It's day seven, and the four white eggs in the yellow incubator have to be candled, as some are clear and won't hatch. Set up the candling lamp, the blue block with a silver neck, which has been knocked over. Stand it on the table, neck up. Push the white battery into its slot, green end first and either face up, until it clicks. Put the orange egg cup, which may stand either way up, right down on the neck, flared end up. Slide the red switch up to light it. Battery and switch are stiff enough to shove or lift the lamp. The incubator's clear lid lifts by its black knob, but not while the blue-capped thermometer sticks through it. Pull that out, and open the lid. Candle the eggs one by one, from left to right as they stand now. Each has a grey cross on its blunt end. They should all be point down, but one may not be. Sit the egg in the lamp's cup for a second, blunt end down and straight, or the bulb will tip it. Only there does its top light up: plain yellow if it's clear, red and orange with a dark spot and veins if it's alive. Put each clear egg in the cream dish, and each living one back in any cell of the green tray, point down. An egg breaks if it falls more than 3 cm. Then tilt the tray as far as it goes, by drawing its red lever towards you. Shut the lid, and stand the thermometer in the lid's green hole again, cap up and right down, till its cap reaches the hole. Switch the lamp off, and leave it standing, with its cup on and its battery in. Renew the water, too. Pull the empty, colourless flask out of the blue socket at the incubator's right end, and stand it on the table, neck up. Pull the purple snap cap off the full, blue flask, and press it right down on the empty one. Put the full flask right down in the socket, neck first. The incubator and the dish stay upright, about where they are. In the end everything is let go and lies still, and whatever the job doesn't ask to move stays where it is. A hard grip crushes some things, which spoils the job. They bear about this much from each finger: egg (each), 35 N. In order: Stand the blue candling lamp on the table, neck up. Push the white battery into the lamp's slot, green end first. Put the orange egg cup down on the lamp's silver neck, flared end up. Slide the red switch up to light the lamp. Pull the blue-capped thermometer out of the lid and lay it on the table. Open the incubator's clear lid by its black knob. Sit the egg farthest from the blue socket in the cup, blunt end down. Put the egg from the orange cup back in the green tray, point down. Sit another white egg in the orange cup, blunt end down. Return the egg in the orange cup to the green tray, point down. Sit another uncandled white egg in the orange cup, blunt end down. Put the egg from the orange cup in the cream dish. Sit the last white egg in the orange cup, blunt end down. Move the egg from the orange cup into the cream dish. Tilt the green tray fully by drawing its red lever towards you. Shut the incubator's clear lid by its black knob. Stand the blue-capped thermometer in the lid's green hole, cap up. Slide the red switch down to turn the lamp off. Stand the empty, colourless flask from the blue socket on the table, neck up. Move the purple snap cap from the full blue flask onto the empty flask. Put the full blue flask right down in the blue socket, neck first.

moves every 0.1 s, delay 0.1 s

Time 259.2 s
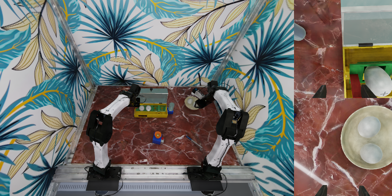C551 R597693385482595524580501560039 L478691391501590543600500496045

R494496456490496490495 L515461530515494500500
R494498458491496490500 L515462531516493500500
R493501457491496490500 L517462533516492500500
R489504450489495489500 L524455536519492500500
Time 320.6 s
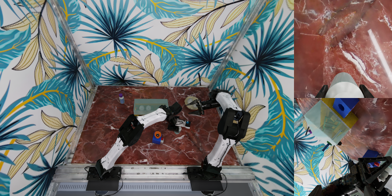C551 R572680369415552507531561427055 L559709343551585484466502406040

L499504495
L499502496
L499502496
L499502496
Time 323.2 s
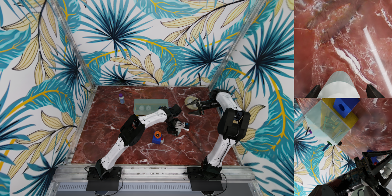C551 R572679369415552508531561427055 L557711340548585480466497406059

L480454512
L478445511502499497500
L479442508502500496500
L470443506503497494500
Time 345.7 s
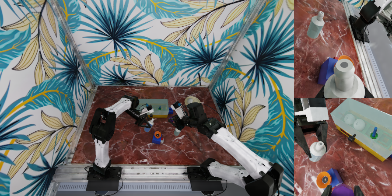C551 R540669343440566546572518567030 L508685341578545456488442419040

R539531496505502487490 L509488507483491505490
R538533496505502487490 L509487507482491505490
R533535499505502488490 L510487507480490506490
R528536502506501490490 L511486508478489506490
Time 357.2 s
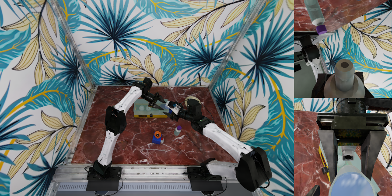C551 R530663363425536556546466582059 L531666365586536464548466581040

R498489504502502502500
R499493503
R500497502
R500499501
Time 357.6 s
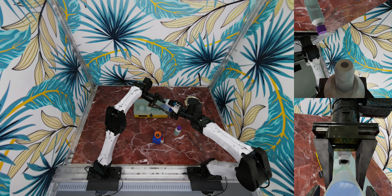C551 R530660364426533558548466581059 L531666365586536464548466581040

hold
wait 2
R499501499500499500493
R499501499500499500493
R500501499500499500486
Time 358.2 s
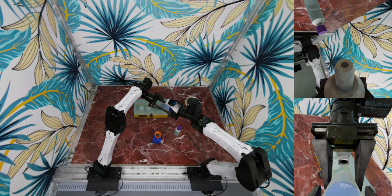C551 R530660364426533558548466581053 L531666365586536464548466580040

R500500499500499500486
R500500499500499500486
R500500499500499500486
R500500499500499500486
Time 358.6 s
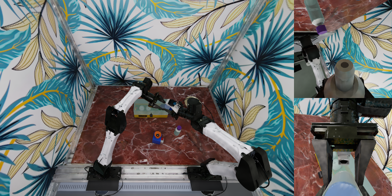C551 R530660364426533558548466581040 L531666365586536464549466580040

R500500499500499500493
R500500499500499500493
R499500499500499500493
hold
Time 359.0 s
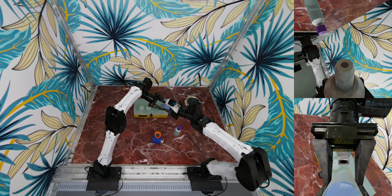C551 R530660364426533558548466581040 L531666365586536464549466580040

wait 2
L500500500500500500521
L500500500500500500521
L500500500500500500515
R501497501
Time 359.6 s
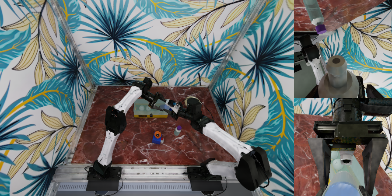C551 R529661363425534556547467582040 L531666365586536464548465580059

R502496502 L500502499
R501496502 L500502500
R501497502 L490498504500498500500
R501497502 L481494509500497499500
R516499507498503497490 L477492509500497499500
R529502511495503493490 L474490509500496499500
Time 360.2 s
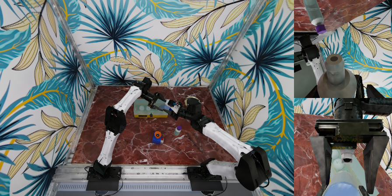C551 R530661363425535556546467582040 L529666367587535465547465581059

R540504514491503491490 L477488507501497498500
R542508513488502489490 L479486504501498498500
R540518508483499487490 L479483503502498498500
R533524503482497488490 L480483503502498498500
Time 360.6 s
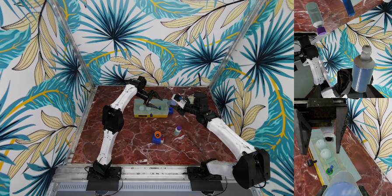C551 R544659371433544560550466580040 L522664370588535468544464583059

R532528502480496487490 L486487501
R532529502478494486490 L492489498
R523524499481494489490 L496490496
R519527500480492489490 L497490496
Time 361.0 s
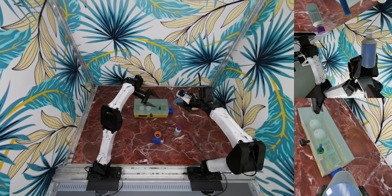C551 R556663378440561553546472584040 L519663371589534469542464583059

R514530498478491489490 L497491497
R505533504476487489490 L498491497
R497537505475485489490 L498492497
R486541501475484491490 L498492498
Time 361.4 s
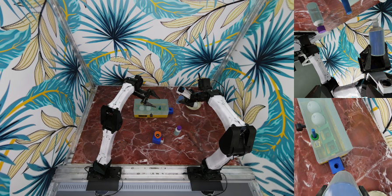C551 R558668385443573537535480592040 L519663371589534469543464583059

R481541496476484493490 L498493498
R480535490479486495490 L498493499
R484531487483489497490 L499495499
R490527487486493498490 L499497500
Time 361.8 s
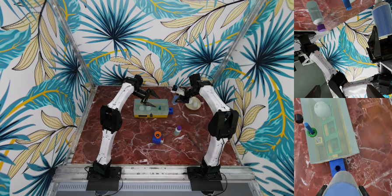C551 R552678391444581519521492597040 L519661370589534469542463583059

R493526488488495499490
R494522490490496499490
R494521490491497500490 L500502501
R495518490491498500490
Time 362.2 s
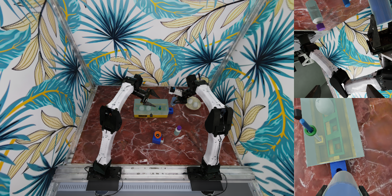C551 R551683392444582515518495598040 L518660370589534470542463583059

R496517491492498500490
R496518491492498500490
R496518492492499500490
R496518493493499500490
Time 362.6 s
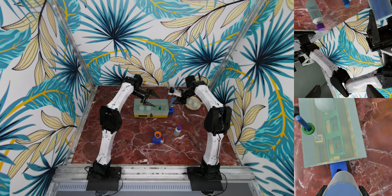C551 R551686392444582514518496598040 L518660370589534470542463583059

R496516492493499500490
R496515490492499500490
R497514488492499500490
R497513487492499500490
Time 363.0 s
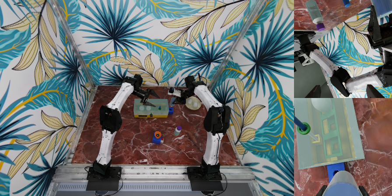C551 R551687393444582514518495598040 L518660370589534470542463583059

R497512487492499500490
R497512486491499500490
R498512487492499500490
R499510489493499500490
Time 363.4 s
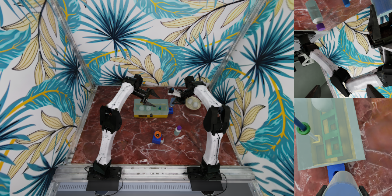C551 R550688393445582512517497598040 L518660370589534470542463583059

R499506491495500501490
R499503494497500501490
R499501496
R499498499
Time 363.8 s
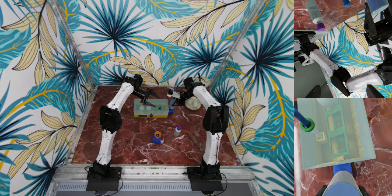C551 R550690391445583508517501599040 L518660370589534470542463583059

R499497500
R499497500
R500498501
R500498501
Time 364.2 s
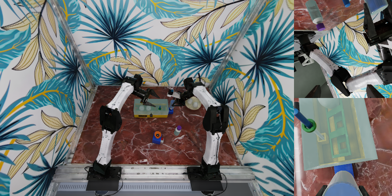C551 R550690390444583508517502599040 L518660370589534470542463583059

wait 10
R500500501
R501502501
R501503501
R501504501501499500490
R501506500
R501508500
R501509499
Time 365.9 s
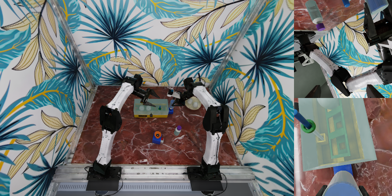C551 R550691391444582508517501599040 L519660370589534470542462583059

R500508500
R500508500
R501507500
R501507500
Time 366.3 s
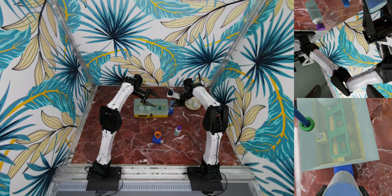C551 R550692390444582508517501599040 L519660370589534470542462583059

R501507500
R500508501
R500508501
R500510501
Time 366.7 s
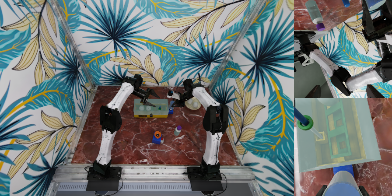C551 R550693391444582509517501599040 L519660370589534470542462583059

R500512500
R499514500
R499515501
R499513501
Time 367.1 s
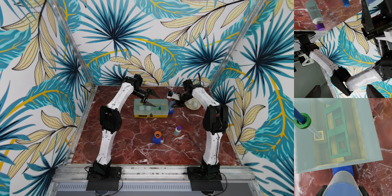C551 R550695391444582509517500599040 L519660370589534470542462583059

R499515501
R499517501
R499515500
R499516500
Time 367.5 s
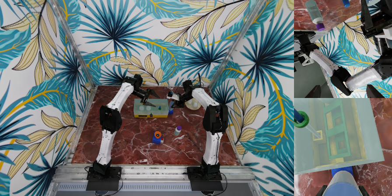C551 R549696391443582509516500599040 L519660370589534470542462583059

R499516500
R500515500
R500514500
R499513500
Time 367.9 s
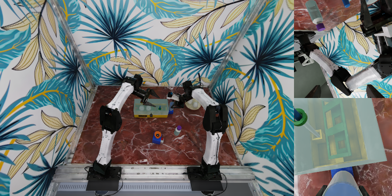C551 R549697391443582509516500599040 L519660370589534470542463583059

R500512499
R500512499
R500512499
R500511499
R500507500
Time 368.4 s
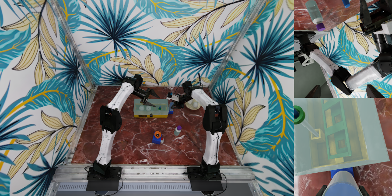C551 R549700391443582509516501599040 L519660370589534470542463583059

R500503500
R500502500
R500502500500500499517
R500502499500500499517
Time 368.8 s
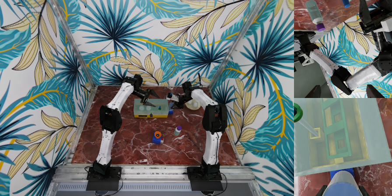C551 R549700391443582509516501599043 L519660370589534470542463583059

R500502499500500499512
R501502498
R501502498
R502501499
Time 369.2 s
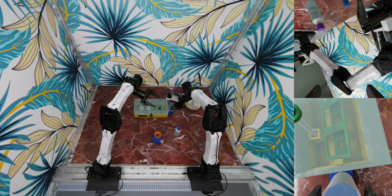C551 R549700391443582509516500599055 L519660370589534470542463583059

R507492499
R512483500
R517474499
R519467500
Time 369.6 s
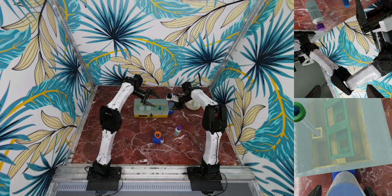C551 R550698390444582507515501599055 L519660370589534470542463583059

R522464499
R522463496
R518460494
R516458494
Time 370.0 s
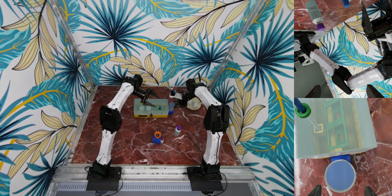C551 R555691391444583508516501599055 L519660370589534470542463583059

R515456493
R515456492
R511467492
R507479492
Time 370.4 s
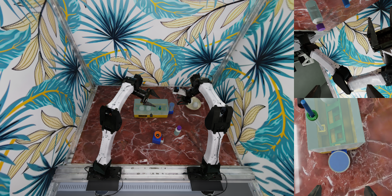C551 R559681391445583510515499599055 L519660370589534470542463583059

R503488492
R502491494
R502490497
R502490499
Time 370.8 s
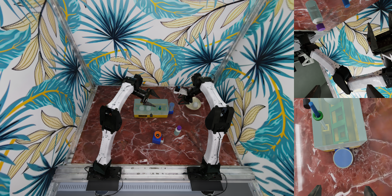C551 R560680389445583507515502599055 L519660370589534470542463583059

R501491500
R500493500
R500495500
R500496500
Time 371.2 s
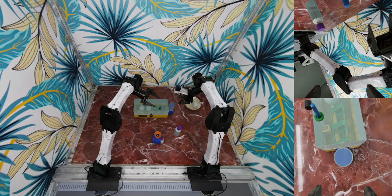C551 R560679389444583507515502599055 L519660370589534470542463583059

R500496500
R500496500
R500497500
R500497500
R500497500
hold
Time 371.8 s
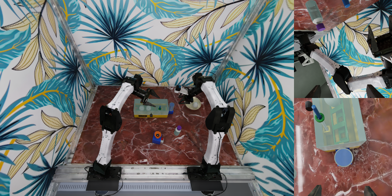C551 R560678389444582508515501599055 L519660370589534470542463583059

hold
hold
hold
hold
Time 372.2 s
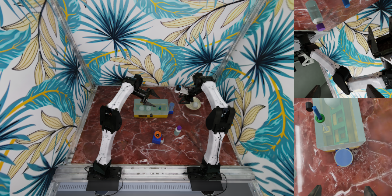C551 R560678389444582508515500599055 L519660370589534470542463583059

hold
hold
hold
hold
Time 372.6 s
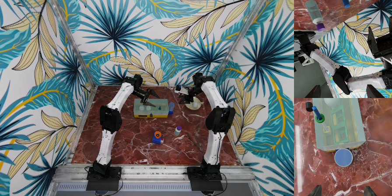C551 R560678389444582508515500599055 L519660370589534470542463583059

hold
hold
hold
hold
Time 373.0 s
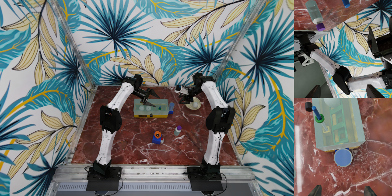C551 R560678389444582509515500599055 L519660370589534470542463583059

hold
hold
hold
hold
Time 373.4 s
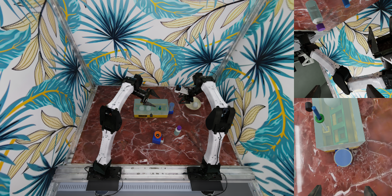C551 R560678389444582509515500599055 L519660370589534470542463583059

done
